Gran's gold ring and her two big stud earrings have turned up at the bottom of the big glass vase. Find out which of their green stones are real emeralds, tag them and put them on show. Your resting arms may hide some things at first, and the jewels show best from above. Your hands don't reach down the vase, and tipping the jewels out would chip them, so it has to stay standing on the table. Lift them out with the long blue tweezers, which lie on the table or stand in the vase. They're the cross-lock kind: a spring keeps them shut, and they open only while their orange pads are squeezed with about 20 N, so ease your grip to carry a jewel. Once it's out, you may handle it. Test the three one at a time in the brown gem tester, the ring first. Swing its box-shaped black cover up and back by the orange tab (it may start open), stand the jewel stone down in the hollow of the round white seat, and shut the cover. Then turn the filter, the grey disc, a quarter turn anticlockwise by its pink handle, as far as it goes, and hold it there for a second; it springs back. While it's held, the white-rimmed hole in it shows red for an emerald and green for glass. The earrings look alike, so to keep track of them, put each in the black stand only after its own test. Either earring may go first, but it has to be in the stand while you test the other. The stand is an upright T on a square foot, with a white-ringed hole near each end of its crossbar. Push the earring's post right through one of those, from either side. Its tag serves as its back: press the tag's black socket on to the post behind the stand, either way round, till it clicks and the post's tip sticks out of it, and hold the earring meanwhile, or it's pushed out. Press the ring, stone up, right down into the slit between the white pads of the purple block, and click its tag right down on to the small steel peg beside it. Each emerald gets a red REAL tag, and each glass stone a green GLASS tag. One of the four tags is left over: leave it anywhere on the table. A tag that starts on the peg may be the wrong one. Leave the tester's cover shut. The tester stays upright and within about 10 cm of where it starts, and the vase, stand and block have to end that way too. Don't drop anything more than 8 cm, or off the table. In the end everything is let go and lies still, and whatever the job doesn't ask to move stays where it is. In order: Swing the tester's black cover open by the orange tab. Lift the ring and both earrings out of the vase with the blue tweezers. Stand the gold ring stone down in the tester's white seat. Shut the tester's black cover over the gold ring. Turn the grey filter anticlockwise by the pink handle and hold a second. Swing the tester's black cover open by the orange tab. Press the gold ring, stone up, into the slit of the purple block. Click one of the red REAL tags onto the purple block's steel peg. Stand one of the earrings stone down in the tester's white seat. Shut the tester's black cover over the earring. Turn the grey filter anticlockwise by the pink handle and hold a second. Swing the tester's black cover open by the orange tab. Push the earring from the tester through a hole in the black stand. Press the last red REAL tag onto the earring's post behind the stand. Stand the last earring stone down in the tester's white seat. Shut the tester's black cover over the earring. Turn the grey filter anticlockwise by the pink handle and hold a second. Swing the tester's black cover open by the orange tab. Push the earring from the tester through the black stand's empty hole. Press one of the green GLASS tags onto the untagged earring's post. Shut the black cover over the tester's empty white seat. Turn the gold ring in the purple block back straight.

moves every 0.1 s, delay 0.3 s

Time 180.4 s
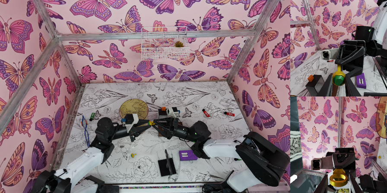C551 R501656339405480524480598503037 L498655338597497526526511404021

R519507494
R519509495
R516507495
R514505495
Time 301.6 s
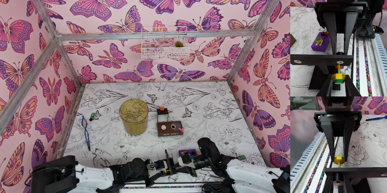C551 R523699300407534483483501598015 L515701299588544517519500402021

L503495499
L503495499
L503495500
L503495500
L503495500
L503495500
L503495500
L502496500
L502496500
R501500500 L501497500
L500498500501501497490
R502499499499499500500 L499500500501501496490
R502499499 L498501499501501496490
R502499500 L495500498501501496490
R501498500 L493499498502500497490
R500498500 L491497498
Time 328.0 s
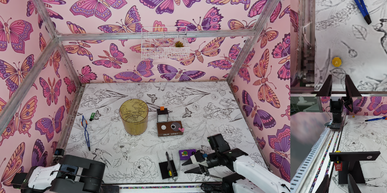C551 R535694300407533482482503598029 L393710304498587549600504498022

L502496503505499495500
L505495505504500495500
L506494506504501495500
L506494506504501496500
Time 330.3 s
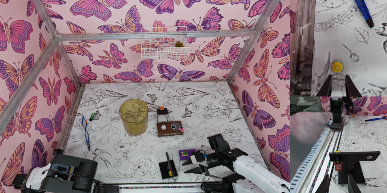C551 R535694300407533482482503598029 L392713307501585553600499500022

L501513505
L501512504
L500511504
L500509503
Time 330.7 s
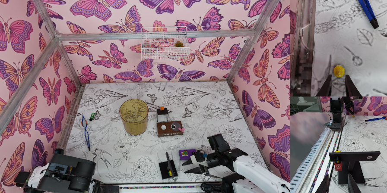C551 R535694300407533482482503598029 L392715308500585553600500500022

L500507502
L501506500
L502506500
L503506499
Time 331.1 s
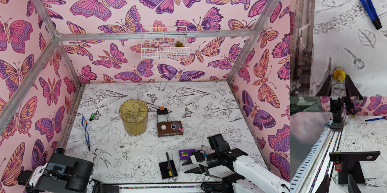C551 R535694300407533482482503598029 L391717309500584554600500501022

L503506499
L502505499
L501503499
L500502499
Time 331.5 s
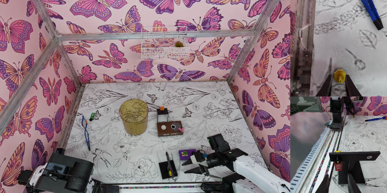C551 R535694300407533482482503598029 L391718309500584554600500501022

hold
hold
hold
L501500500499500500495
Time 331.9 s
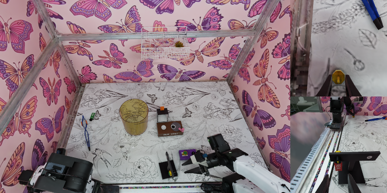C551 R535694300407533482482503598029 L392718309500585553600499501022

L501500500500500500495
L500500500500500500491
L500499500500499500492
L499499500500499500493
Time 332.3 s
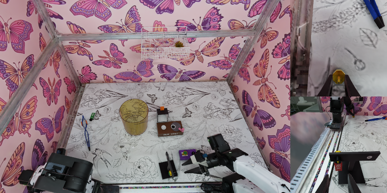C551 R535694300407533482482503598029 L392719309500585552600499501019

L499499500500500501495
L499499500500500501495
hold
hold
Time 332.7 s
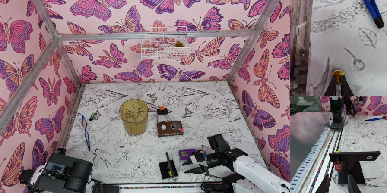C551 R535694300407533482482503598029 L392719309500585552600499502006

hold
hold
L500499500500500500506
hold
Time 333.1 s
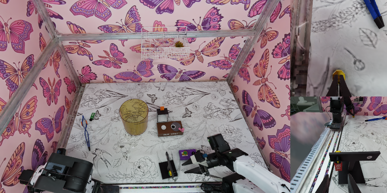C551 R535694300407533482482503598029 L392719309500585552600499502003

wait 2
L500497500
L500494500
L504486501
L508479502500501500500
L519470504500502500500
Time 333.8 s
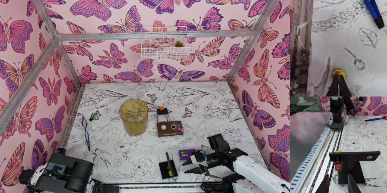C551 R535694300407533482482503598029 L392718309499585552600500502003

L529465505500503499500
L538467505500504497500
L542472505499504495500
L544476504499503494500
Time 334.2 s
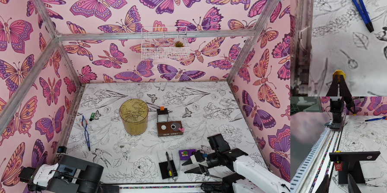C551 R535694300407533482482503598029 L395712310498585553600503500003

L531484502498501494500
L530483501498500495500
L531482502498500496500
L537478505499501497500
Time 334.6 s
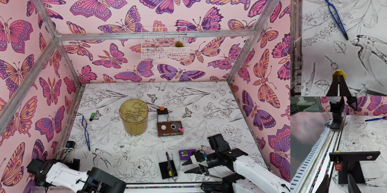C551 R535694300407533482482503598029 L407703312501584554600504493003

L527481503
L526481502499498497500
L527481502498497495500
L534476505498499497500
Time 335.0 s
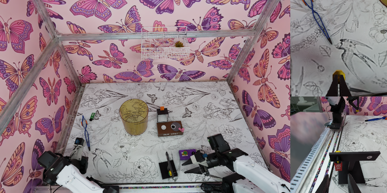C551 R535694300407533482482503598029 L419698314504584553599503487003

L522479503499497498500
L520480503499493498500
L519480504499491499500
L529475508500495500500
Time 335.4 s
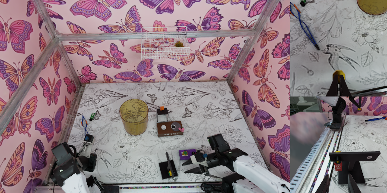C551 R535694300407533482482503598029 L431693315511584553598502478003

L516477509502490500500
L512477511502486500500
L514476514502485500500
L526472515503491500500
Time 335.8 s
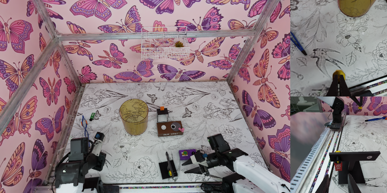C551 R535694300407533482482503598029 L444687315517586549595499468003

L517476515504490499500
L516479518504488499500
L521479520505490499500
L532477521505496499500
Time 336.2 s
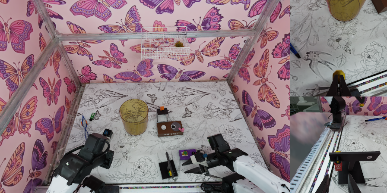C551 R535694300407533482482503598029 L453683315517587546595499468003

L537481525505497498500
L537485530506496497500
L537488531507497497500
L538493534507499496500
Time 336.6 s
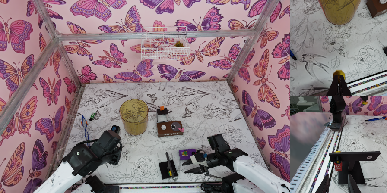C551 R535694300407533482482503598029 L461680318515588545595500469003

L539496536508501496500
L540498538508502495500
L532493531508502495500
L534494532508503495500
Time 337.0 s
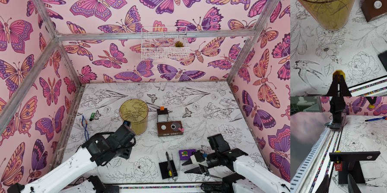C551 R535694300407533482482503598029 L470682324513589543595501469003

L537496533508504495500
L543501536507505496500
L535499529506504496500
L536497530506505496500
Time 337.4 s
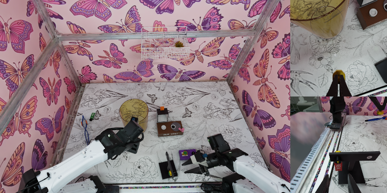C551 R535694300407533482482503598029 L479686332515588545595501468003

L539497532506505495500
L544501536506506496500
L535501529505505496500
L535500529506505496500
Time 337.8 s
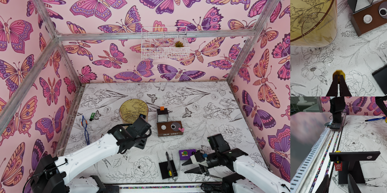C551 R535694300407533482482503598029 L486689337516588544593501465003

L537499531506505496500
L543503536506506496500
L535502529505505497500
L534502528505505497500
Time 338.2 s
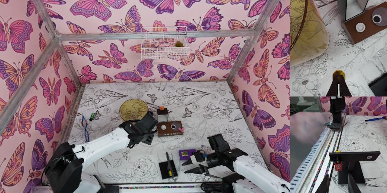C551 R535694300407533482482503598029 L495693344518588544592500461003

L536501530505505497500
L539503533505505496500
L533504527504504497500
L528503523504504497500
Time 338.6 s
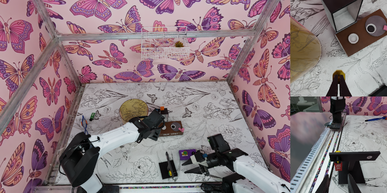C551 R535694300407533482482503598029 L505697351521588543590500456003

L525500522504504498500
L524500521504504498500
L521501519504503498500
L518501517504502498500
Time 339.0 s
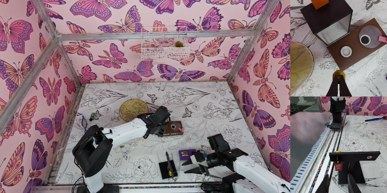C551 R535694300407533482482503598029 L512700357523587543588499453003

L516500515504502498500
L516499516504502498500
L516499515504502498500
L516500515504502498500
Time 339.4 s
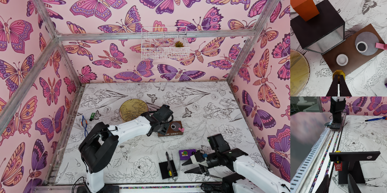C551 R535694300407533482482503598029 L515701359524587543588499452003

L515500514503502498500
L513499513503502499500
L511498512503501499500
L508498510503501499500
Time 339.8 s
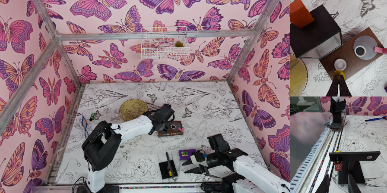C551 R535694300407533482482503598029 L518702361525587543587499451003

L507499509503501499500
L507500508503501499500
L506500508
L506499508
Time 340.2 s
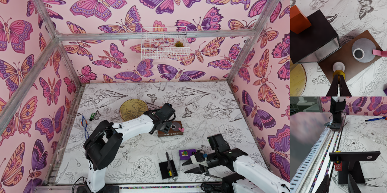C551 R535694300407533482482503598029 L519702362526587543587499450003

L504498507
L503497505
L501498503
hold
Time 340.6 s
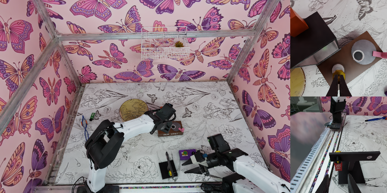C551 R535694300407533482482503598029 L520702363526586543586499449003

hold
hold
hold
L498505499
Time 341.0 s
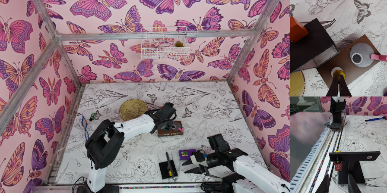C551 R535694300407533482482503598029 L521701364527585545586499449003

L497509499499499500500
L497509499
L496513497
L496516495
L495518495497500501500
L495518495497500501500
L495517495497500501500
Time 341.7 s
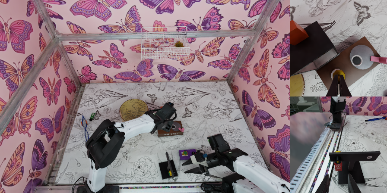C551 R535694300407533482482503598029 L521702365528584546586499449003

L495516495
L495513495
L495511495
L495509495
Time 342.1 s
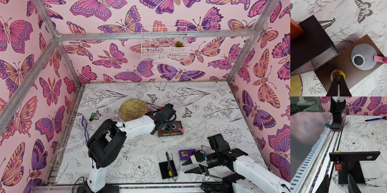C551 R535694300407533482482503598029 L521705364528585546586499449003

L495509495
L495510495
L496508495
L497505497
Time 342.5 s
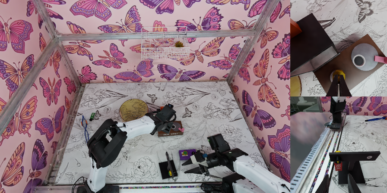C551 R535694300407533482482503598029 L521706364528585545586499449003

L499502499
hold
hold
hold
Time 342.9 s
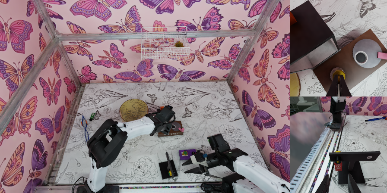C551 R535694300407533482482503598029 L520708363527586544586499449003

L500500500500500500515
L499501500500500500515
L499499499500500500510
L498496498
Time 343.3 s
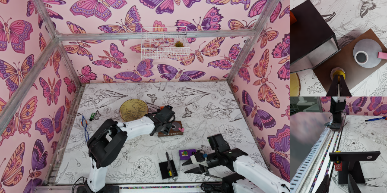C551 R535694300407533482482503598029 L520708363527586544586498449006

L497489496
L496482493
L493471489
L492458487
L494454488
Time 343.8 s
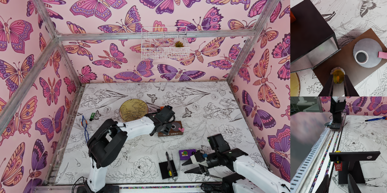C551 R535694300407533482482503598029 L520708363527586543586498449018

L495457490
L499469493
L501477495
L502480497
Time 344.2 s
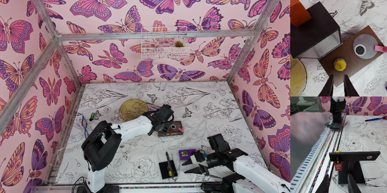C551 R535694300407533482482503598029 L517702360526587542586498449018

L504480498503500498500
L505479499503500498500
L505478499503500497500
L504480500504500498500
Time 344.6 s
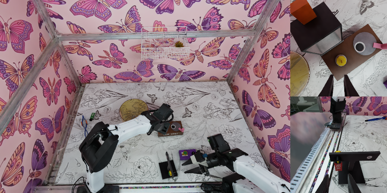C551 R535694300407533482482503598029 L515700359525588541586499450018

L501485501503500498500
L500494501
hold
L499504500
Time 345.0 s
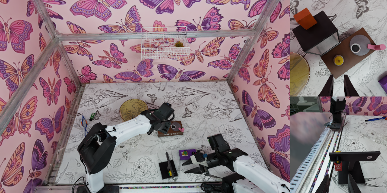C551 R535694300407533482482503598029 L517696359527586543586498449018

L499503500
L500503500
L500503500
L500503500
L500503500
L500503500
L500503500
L500503500
R503498504500501499494 L497503495
R506496508499501499494 L495503490
R512491519498503497488 L488503477
R517486527498503496488 L482501465
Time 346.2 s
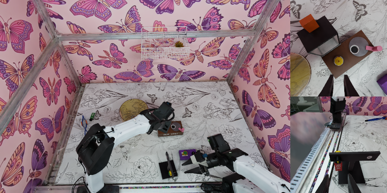C551 R536694300407533482482503598028 L517694359528585544586498449018

R514489518499501497489 L486494472
R516490516499500496492 L486490474502499497500
R519490516497501495494 L483493474502498497500
R521487525497503494495 L477499466
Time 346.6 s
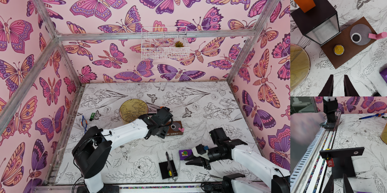C551 R539691309407535486488507599012 L513697351525587541586500448018

R518488529497502494500 L472498470
R514490528496501493500 L468496478
R512492529496501493500 L465498484
R507495532497502493500 L461500492
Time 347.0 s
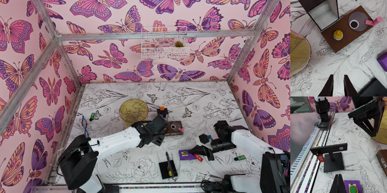C551 R544688318408538490492508599000 L507695342527587542586499448018

R503498535497502493500 L457502500
R500500538497503493500 L454503504
R498502542498503493500 L460503503
R495503543499503493500 L466503501499504502500
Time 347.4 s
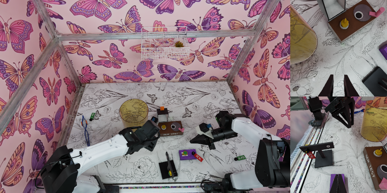C551 R547684330410543492494508600000 L497694337528585545587498450018

R493504545499503493500 L470504501498505502500
R495504532499503495500 L480505498498505501500
R495504533500503495500 L486506496498505501500
R495504536500503494500 L491505495498505500500
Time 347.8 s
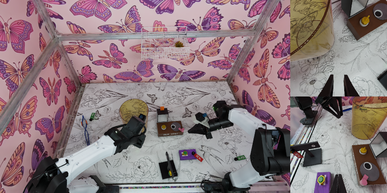C551 R546684343412548494497507600000 L484693341525585547589499453018

R493503545501503494500 L490505496498504500500
R495503534500503495500 L491504496499503500500
R494504533500503495500 L495504495499503500500
R492505535499503494500 L498504494499503499500
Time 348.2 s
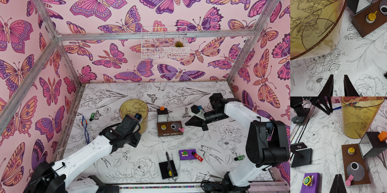C551 R544684354414551497499506600000 L479693342525585545588500452018

R489505544500503494500 L498503495
R485508544500504493500 L498503495
R482510542500505493500 L498503496
R480511538500505493500 L499502497
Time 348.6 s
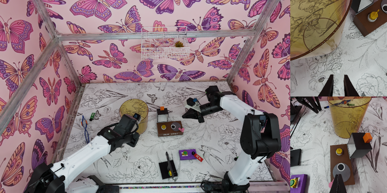C551 R542684365416555499502504600000 L478694342526585545587500451018

R476513537500505493500 L500502498
R474514535500506493500
R473514532500506494500
R480512526500506495500
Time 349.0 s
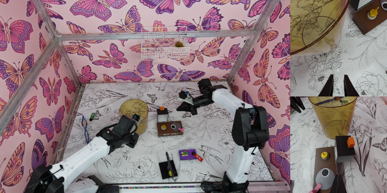C551 R536686377420559502504503600000 L477694341527586544586499450018

R484510523500505496500
R487509521501505496500
R486509520501504496500
R486509516501504497500
